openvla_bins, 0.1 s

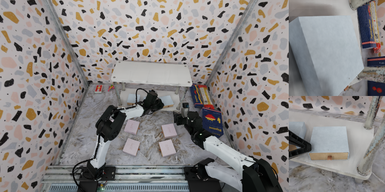R 228 107 827, -19 -44 88, 98 -14 15, 65. L 136 66 933, 68 -2 73, 67 -39 -63, 4. Camera 870, 2 -64 -77

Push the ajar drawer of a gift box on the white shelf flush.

130 128 126 129 128 128 187 123 133 120 128 127 128 12
